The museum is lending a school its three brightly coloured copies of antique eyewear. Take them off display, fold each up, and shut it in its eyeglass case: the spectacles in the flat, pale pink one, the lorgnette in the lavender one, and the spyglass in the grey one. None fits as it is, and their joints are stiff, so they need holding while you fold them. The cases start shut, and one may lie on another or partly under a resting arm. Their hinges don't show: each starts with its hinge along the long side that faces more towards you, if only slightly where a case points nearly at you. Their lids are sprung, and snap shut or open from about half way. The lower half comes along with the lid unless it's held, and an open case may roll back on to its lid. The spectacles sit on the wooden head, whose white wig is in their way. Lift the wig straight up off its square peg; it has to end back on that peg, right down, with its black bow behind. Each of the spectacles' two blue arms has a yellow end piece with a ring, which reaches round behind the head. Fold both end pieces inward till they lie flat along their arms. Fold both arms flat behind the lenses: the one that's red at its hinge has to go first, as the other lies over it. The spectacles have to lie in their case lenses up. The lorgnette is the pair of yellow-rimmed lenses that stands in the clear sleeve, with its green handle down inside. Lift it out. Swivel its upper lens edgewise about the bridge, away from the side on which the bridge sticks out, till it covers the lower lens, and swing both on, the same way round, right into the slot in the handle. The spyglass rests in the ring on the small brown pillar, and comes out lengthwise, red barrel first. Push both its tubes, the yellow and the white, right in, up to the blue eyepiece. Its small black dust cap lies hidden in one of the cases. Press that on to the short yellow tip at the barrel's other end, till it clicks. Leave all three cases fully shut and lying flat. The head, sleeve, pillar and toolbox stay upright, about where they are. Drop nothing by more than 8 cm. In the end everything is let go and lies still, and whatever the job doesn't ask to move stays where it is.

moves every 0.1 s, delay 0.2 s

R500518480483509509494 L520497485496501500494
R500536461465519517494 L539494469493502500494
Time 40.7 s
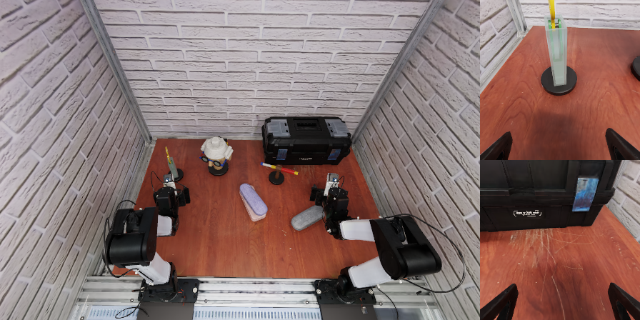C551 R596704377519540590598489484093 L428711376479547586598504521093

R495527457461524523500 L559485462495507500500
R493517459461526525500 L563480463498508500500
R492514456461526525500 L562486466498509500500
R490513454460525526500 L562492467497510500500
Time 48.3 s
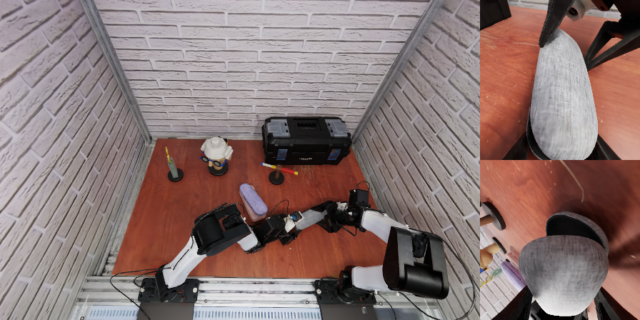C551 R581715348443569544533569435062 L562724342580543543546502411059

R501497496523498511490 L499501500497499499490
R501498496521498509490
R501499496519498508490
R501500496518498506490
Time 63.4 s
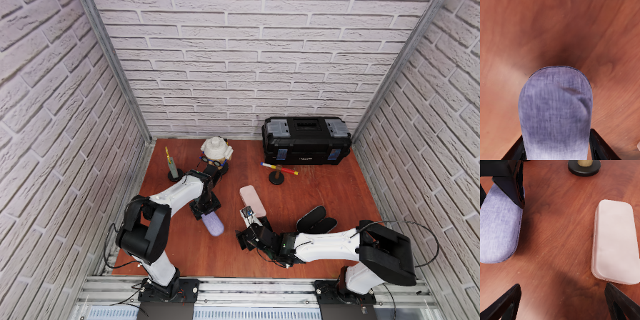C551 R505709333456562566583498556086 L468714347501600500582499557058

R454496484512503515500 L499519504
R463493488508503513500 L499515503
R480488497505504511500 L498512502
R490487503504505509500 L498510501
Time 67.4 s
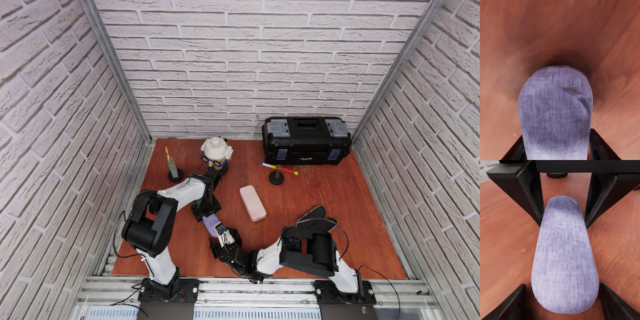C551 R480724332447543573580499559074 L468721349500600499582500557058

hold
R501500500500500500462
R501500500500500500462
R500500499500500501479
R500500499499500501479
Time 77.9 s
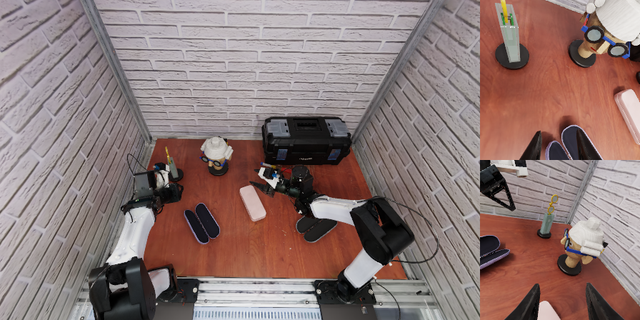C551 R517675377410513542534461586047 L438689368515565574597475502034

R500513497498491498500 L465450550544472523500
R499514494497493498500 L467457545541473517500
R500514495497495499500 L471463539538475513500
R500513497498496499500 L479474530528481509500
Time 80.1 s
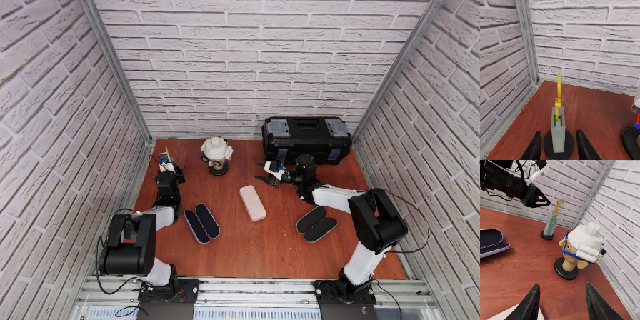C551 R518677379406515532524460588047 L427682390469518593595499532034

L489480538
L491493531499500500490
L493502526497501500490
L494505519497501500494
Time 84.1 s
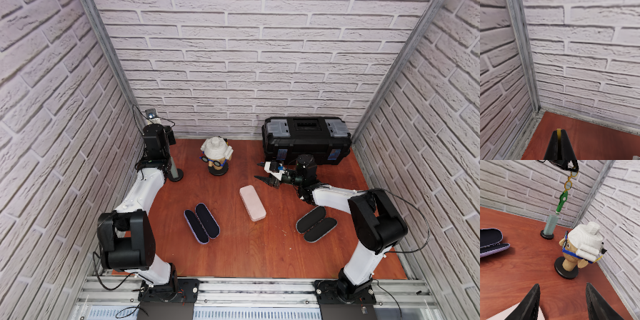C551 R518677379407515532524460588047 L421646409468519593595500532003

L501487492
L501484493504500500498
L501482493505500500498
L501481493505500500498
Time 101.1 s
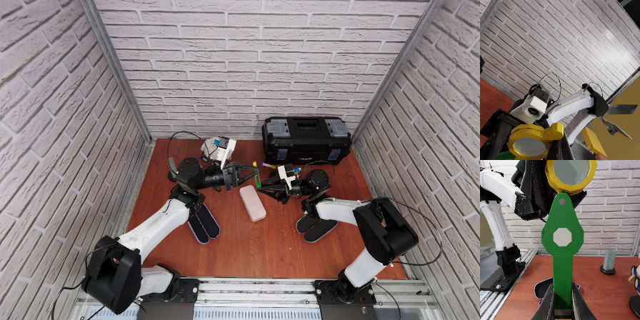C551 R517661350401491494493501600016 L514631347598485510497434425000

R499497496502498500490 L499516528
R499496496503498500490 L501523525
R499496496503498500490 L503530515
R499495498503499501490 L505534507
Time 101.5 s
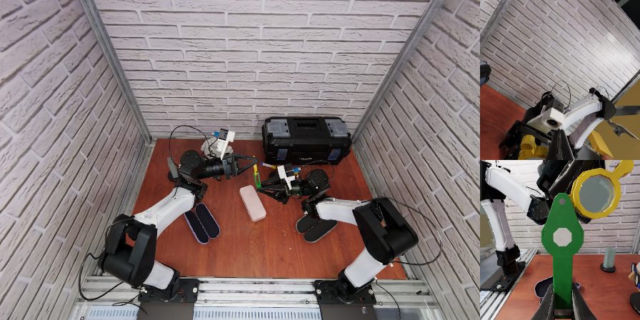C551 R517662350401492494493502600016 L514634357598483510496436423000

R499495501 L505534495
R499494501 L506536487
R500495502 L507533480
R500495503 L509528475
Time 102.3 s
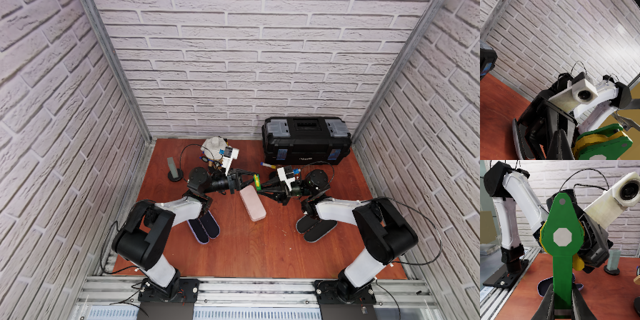C551 R516662348401492489490499599016 L517652355598483511497434425000

R501497506499503500490 L504501481501504501500
R501498506499503500490 L504502482501505501500
R501499506498503500490 L505504483500506502500
R500500506498503500490 L504505483500507502500
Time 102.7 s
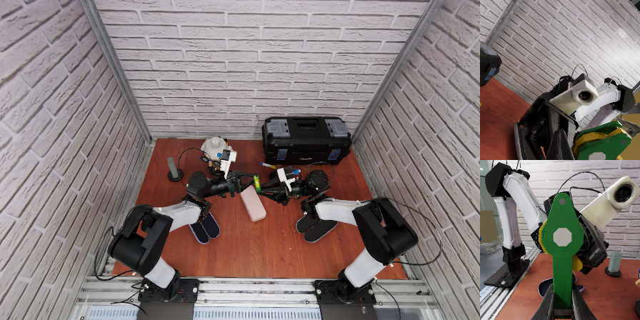C551 R516662347401492488488498599016 L516652354597481516500436423000

R500500506498503500490 L496505492500507502500
R500500505498502500490 L487506501500507502500
R500499505 L479505502503507502500
L475504502505506503500
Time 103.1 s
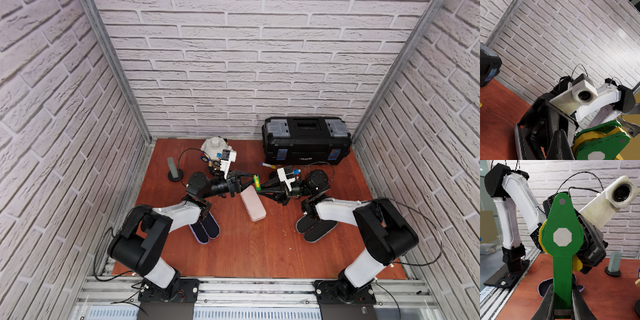C551 R516661348401492490490499600016 L515651354597481515500436423000

R501503497 L479500496515502503540
R501506493499496498490 L482495492525498503540
R501506492499496498490 L490494488536495503540
R501506492499496498490 L494491487545493504525
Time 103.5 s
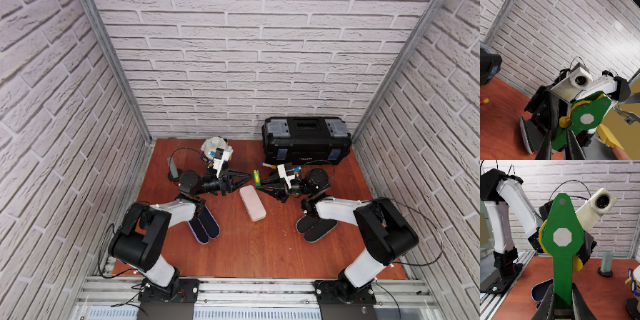C551 R516660350401491494495499600016 L509654354598484510499443418039

R501505492500496499490 L497489488552491504517
R501504494 L498490489554490504506
R501504495 L499493491551489504500
R501503497 L500496493548489504500
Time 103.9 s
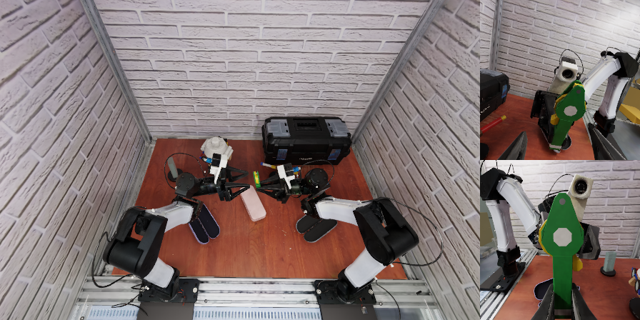C551 R516660349401492492492499600016 L508651351598483509505479402063

R500502499 L500496495539491503500
L499497499530491502500
L498498502518493501500
L498499503510495500500
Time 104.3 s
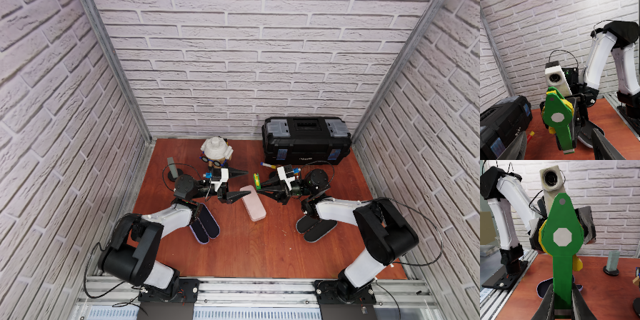C551 R516661348401492490490499600016 L508650347598483508512524404064

L498499504504496500500
R500502501 L498499504501497499500
R500502501 L498499504500497499500
R500502501 L498498504499497499500
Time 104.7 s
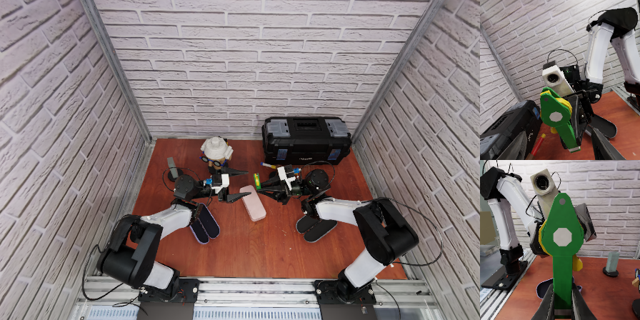C551 R516661348401491490490498600016 L508650347598483508514536408064

R500502501 L498499503
R500502501 L498499502
R500502501
R500501501
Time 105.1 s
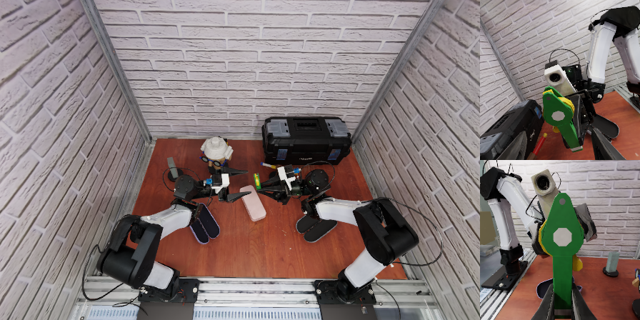C551 R516661348401491490490498600016 L508650348598483510516536408064

R500501501
R500501501
hold
hold
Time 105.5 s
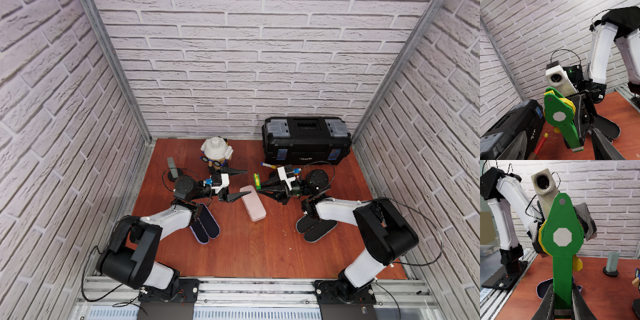C551 R516661348401492490490499600016 L508650348598482511516536408064

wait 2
L492516512481491503460
L483531524462481505460
L476538528452475506460
L472540529450473506475
L471542527451473506487
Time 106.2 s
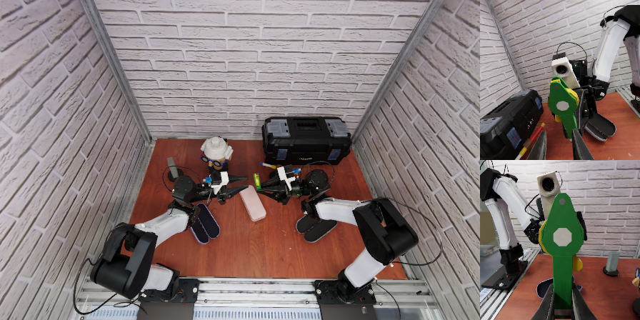C551 R516661348401492490490499600016 L505653349597487522524520405019

L470545524451474506500
L469545520451474506500
L468540517452475505500
R491525506493512487490 L468531514455475505500
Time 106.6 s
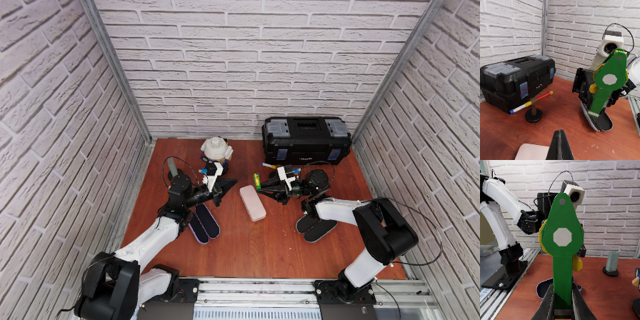C551 R516661348401492490491499600016 L497662356587508548548481415000

R483550511487524474490 L467525511457475504500
R476556506485531466490 L466525505457475504500
R472555499487532463490 L465526501457475504500
R474555497487533462490 L463526494457476504500
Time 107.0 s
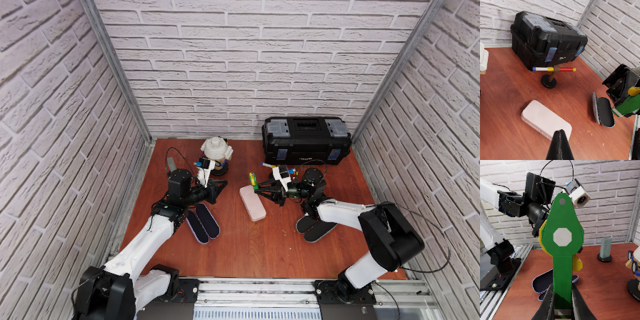C551 R512669350400506507508510599016 L486672360570540559571450450000

R476550499488534462490 L462526489457477504500
R476541498490533463490 L458528480456478504500
R476534498491533465490 L456527471456478505500
R478539495489533464490 L453524460458480504500
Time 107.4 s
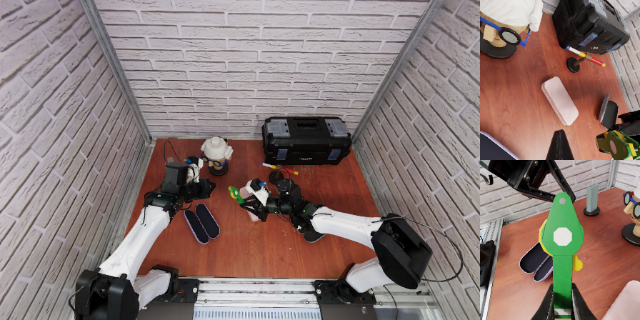C551 R500686344416546529539515591016 L474678359554565554581441491000

R481544491487533463490 L451521450459482504500
R483541488487532463490 L450518441464486503500
R484536486488531464490 L452514435469490502500
R482529486489527468490 L457510434477494501500
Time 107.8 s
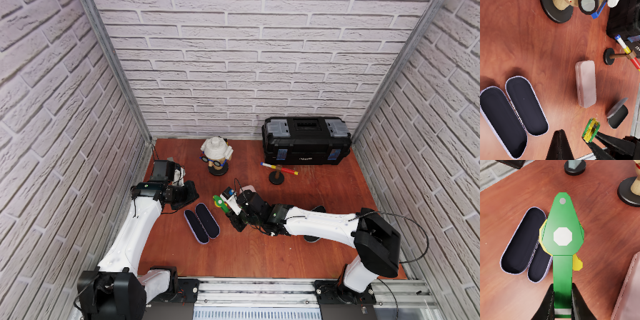C551 R488699340448575540566506575016 L457684348540585536580449531000

R481524486490523472490 L462503436484497500500
R481515490494516482490 L472501451491498499500
R480507493497510490490 L480502465494498499500
R492500494499505494490 L493503479495501498500
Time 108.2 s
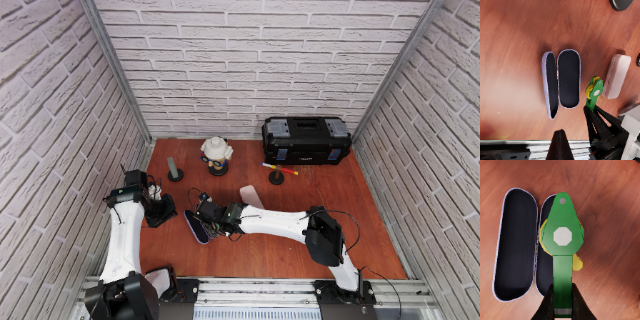C551 R476707338475588540580495560016 L442686333534590526576457549000

R497495496500502497490 L500502489497503498500
R502494495 L504501494498503497500
R500494496 L504501496498502497500
R498494496 L504501497498502497500
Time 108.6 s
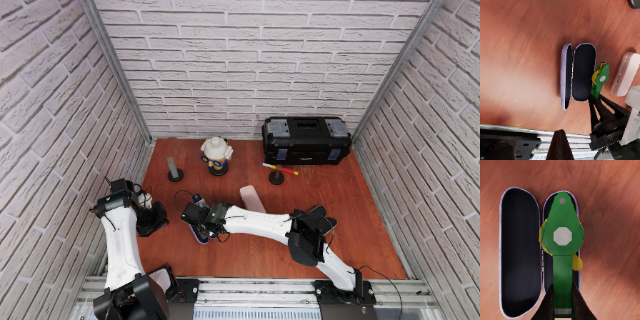C551 R473709337484590540583490555016 L438686327532592524576460552000

R497493496 L503500497499501497500
R496493497 L503500498499501497500
R496494497 L503500499
R497497499 L503500500
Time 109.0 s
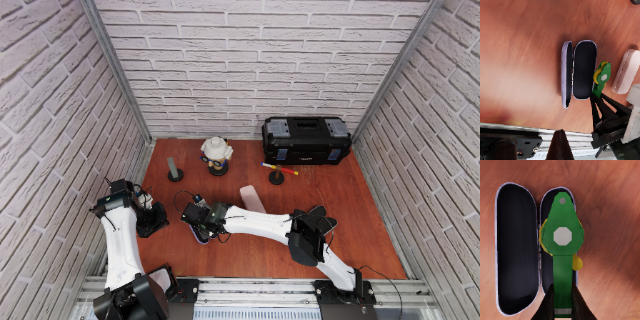C551 R473708337485590540583489555016 L438686326533592523576460551000

L502500501
hold
hold
hold
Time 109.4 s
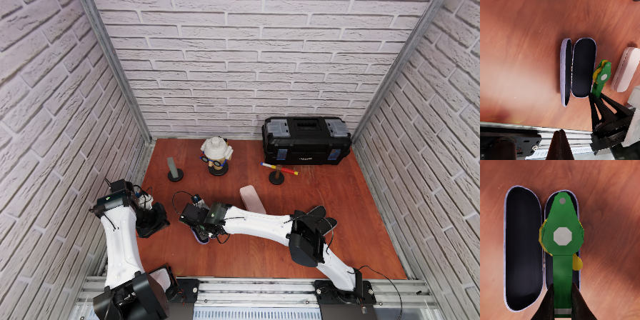C551 R472707336484590540583490556016 L439686326535591522576459551000

hold
R501510503497501498490
R502520505494501496490
R503528506492501494490
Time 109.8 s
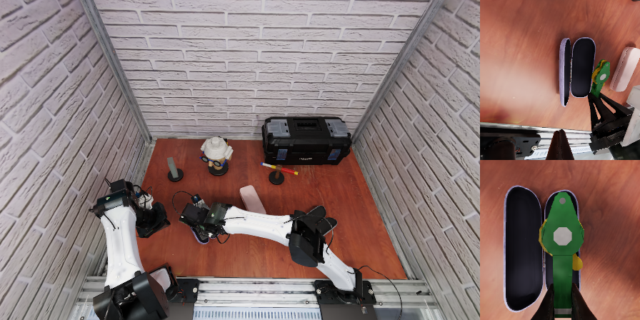C551 R472707336484590540583490556016 L439686326535591522575458551000

R506534504490500493490
R507531503491500494490
R504525500493499496490
R500519498495499498490
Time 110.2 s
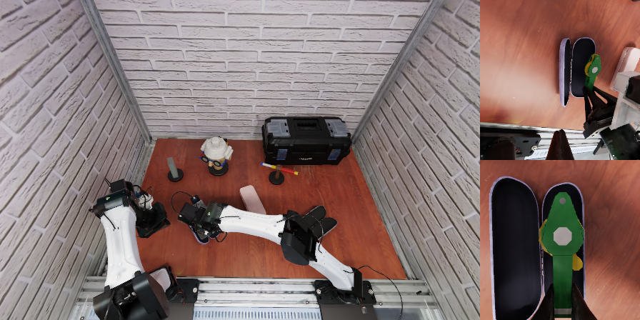C551 R472714338489592537583488555016 L439686326535591522575458551000

R498516499496499500490
R498514499497499500490
R498512499497499501490
R499511499497499500490
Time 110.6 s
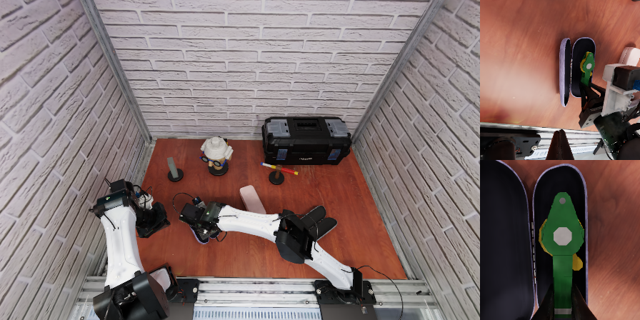C551 R473719338492594534583488555016 L439686326535591522575458551000

R499511499497499500490
R500511499497499500490
R500510499497499500490
R500508499497499500490
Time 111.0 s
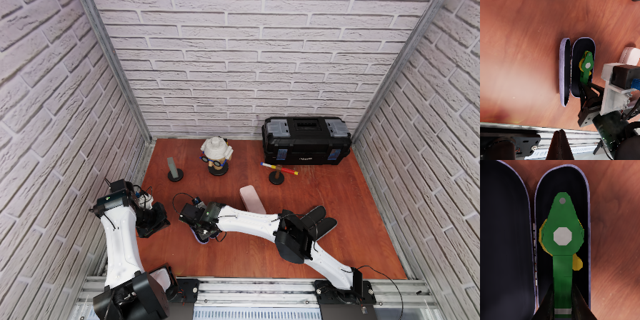C551 R472719339491594534583488555016 L439686326535591522575458551000

R501508499
R501507498
R502505499
R502503500
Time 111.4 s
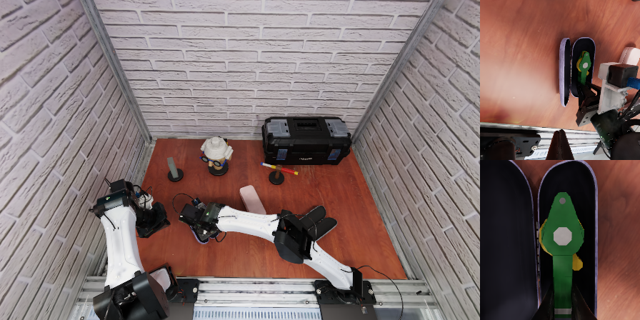C551 R471721338490594532583490555016 L439686326535591522575458551000

R502502501
R502500501
hold
hold
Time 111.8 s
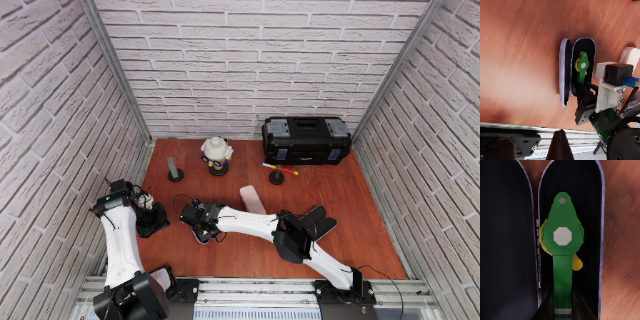C551 R472722338490595531582490556016 L439686326535591522575458551000

hold
hold
hold
R503498502
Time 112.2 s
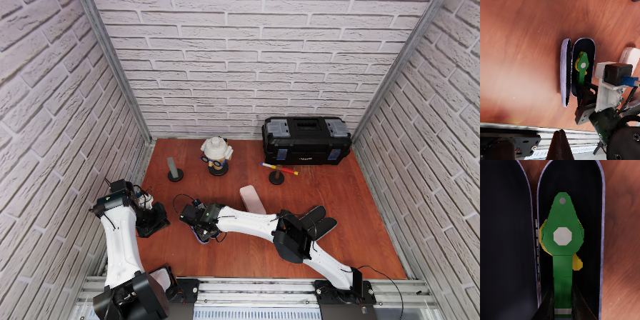C551 R472722338490595531582490556016 L439686326535591522575458551000

R505497503
R504496503
R502493503
R499490502501500502514
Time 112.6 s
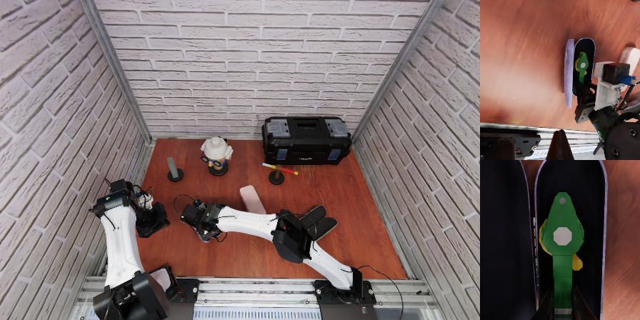C551 R473723338492595531582489556016 L439686326535591522575458551000

R498489501501500502513
R498489501501500502511
R498489500
R498479499 L502522515504498502500
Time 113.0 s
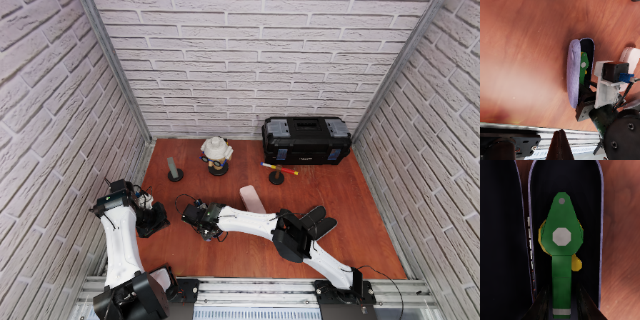C551 R474724338493595531582488556028 L439686326535591522575458551000

R499469498 L504544530508496503500
R499458497500500504500 L511558528507497503500
R498449497500501506500 L512556526506498503500
R498447501495504510500 L509541518504499502500
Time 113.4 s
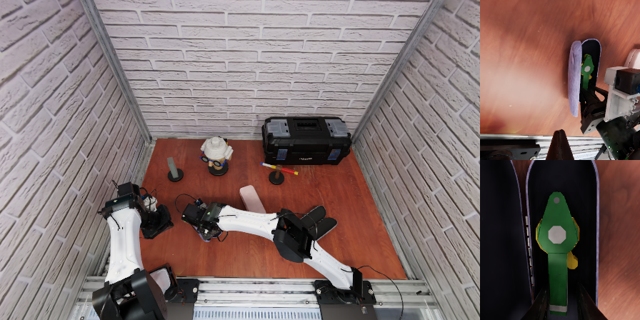C551 R474722338493595530582488556028 L441696328536591522575458551000

R499449504489507514500 L507530510501500501500
R502460510482511520500 L502515508
R505470515476514523500 L500505507
R505484517472516527500 L499500506
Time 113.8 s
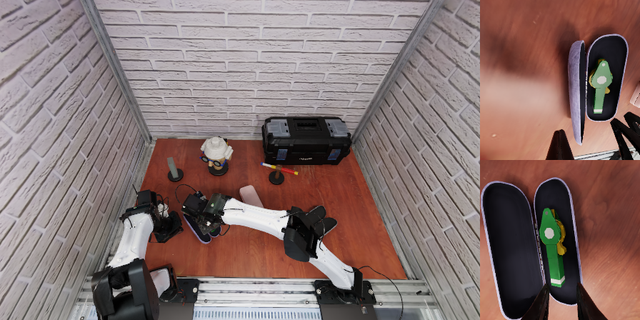C551 R474708340483596525585501553028 L446711330536591520575459552000

R499495515471516529500 L500500503
R494507511472514530500
R487511510473513530500
R483505507479510527472
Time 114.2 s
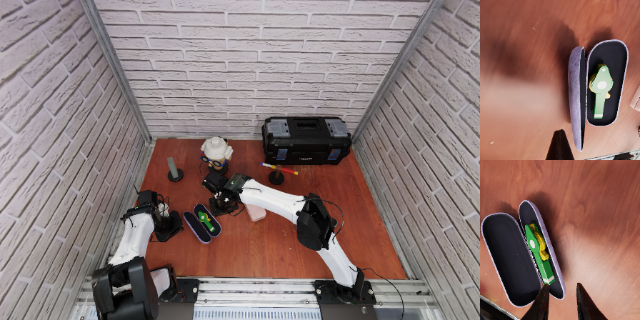C551 R482708349467594505590530531028 L445711331536591522575458551000

R480497505485507524472
R479490501492503518490
R482487498495501513500
R485485498498500510500
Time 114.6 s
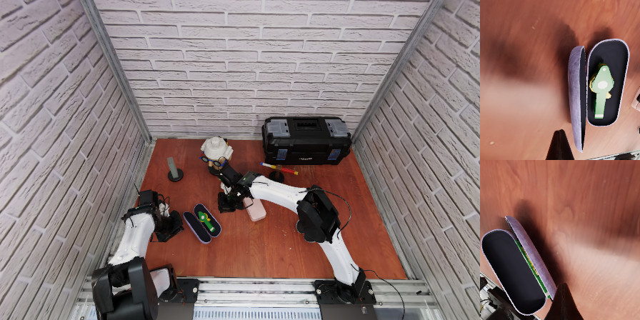C551 R482714352452587494586549515000 L446712331535591522575459551000

R489487498498500507500
R491489498499500505500
R492489499499500505500
R493490500500500504500
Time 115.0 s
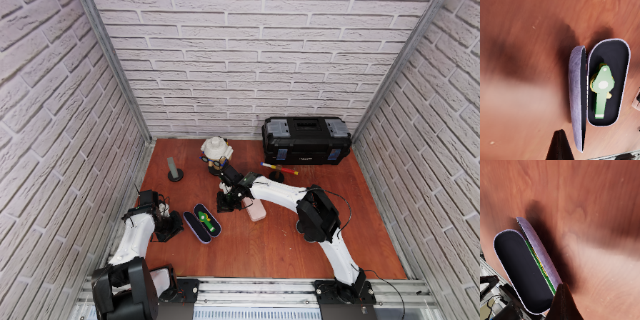C551 R479713351446584491583554513000 L446712331535591522575459551000

R495491500500500503500
R497493500
R497495500
R498497500
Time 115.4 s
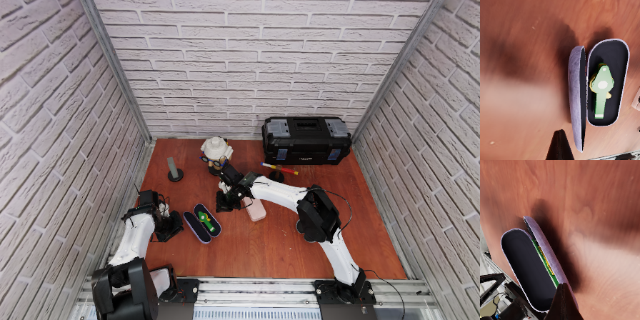C551 R478712351444582491582557512000 L446712331535591522575459551000

hold
hold
hold
hold
hold
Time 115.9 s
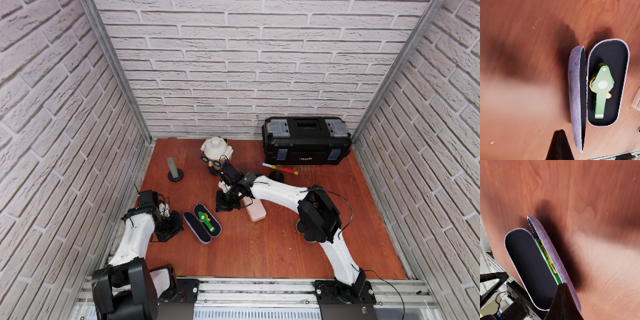C551 R478711351443582491581557512000 L446712331535591522575459551000

hold
hold
R500514501500495500500 L503508499500496500500
R500526502500491500500 L506517497500493500500
R499534503500489499500 L507522496500491500500
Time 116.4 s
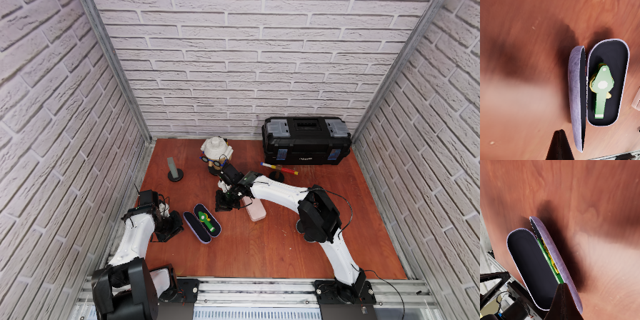C551 R477710351443582491581558513000 L446712331535591522575459551000

R501543504499490498500 L505521499501490500500
R504544501498493497500 L501516504502491501500
R506537501498495497500 L499512507503493501500
R505530502499497498500 L498507508503495501500
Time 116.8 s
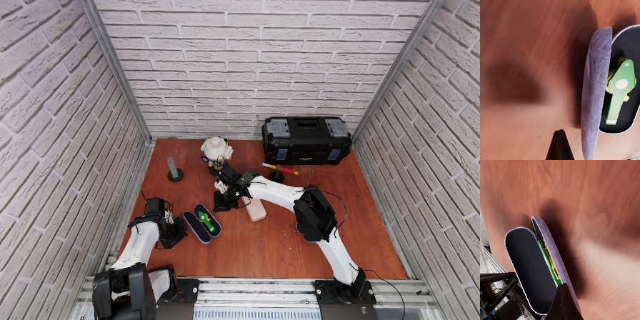C551 R475714351443581488579559520000 L449719327534591522572459556000

R505529502499498498500 L498505508502497501500
R506530502498499498500 L498502506
R507532501497499497500 L498502504
R509532500497499496500 L498502502
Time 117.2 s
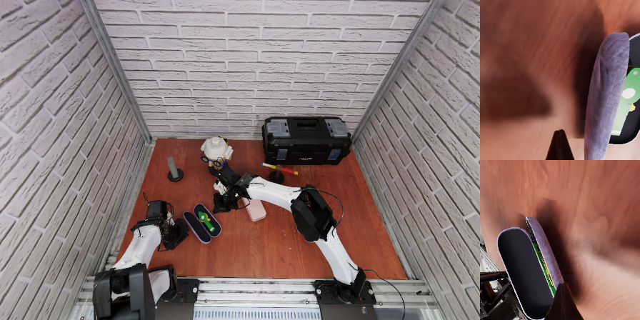C551 R475716352442581488578559523000 L449721328533591525570458558000

R510532499496499496500 L498502501
R510530499496499496500 L504498505
R510530499496499496500 L510494509
R510530499496499496500 L514488514
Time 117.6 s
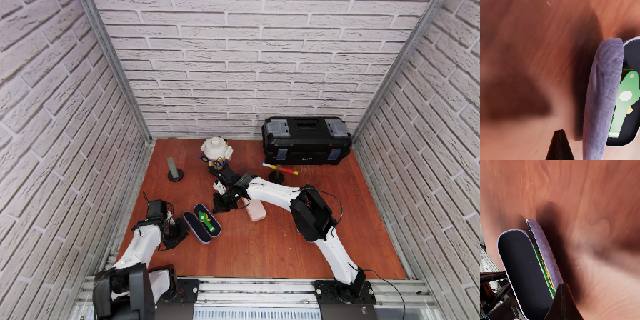C551 R474716352442580488577559523000 L449721329533591526570458559000

R510527498497499496500 L513481520
R507518498498499497500 L512479523502496500500
R502505499 L512481520501496500500
R498497500 L514485518500496500500
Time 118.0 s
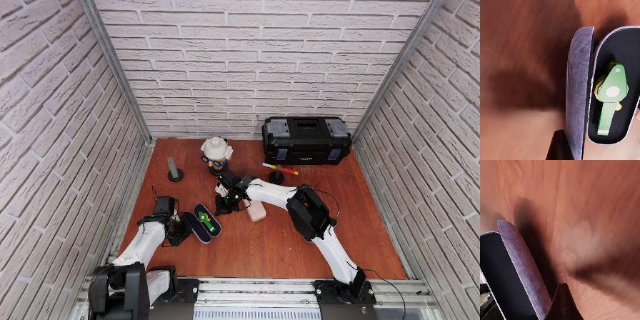C551 R477724352445582484579557521000 L454718333533591525571458557000

R498496501 L515487519500497500500
R498496501 L516489521500497500500
R498496501 L516490524501497500500
R497496500 L518491525502497499500
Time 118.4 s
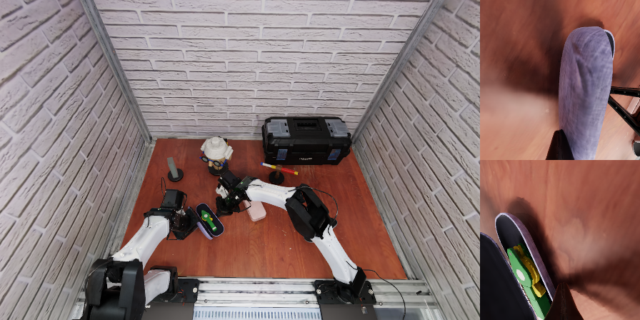C551 R478725352445582484579557522000 L459716336533591524571460558000

R496496498 L520490527504498498500
R494495496 L518489527506498497500
R494495496 L517488527507499496500
R494495495 L514487526508499496500
